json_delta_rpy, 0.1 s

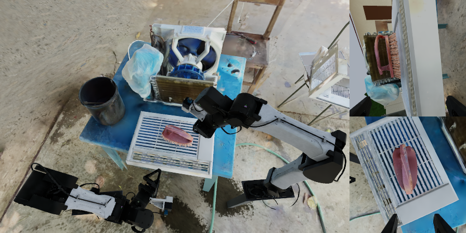R 214 -74 251, 29 37 -88, 79 -62 0, 45. L 71 103 82, 79 -55 -26, -20 17 -97, 95. Camera -110 24 882, 51 -1 -86, -7 -100 -3

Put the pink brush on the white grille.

{"right": {"position": {"x": 0.4, "y": -0.2, "z": 0.0}, "rotation": {"roll": -0.2, "pitch": 0.1, "yaw": -0.1}, "grip": 0.49}}
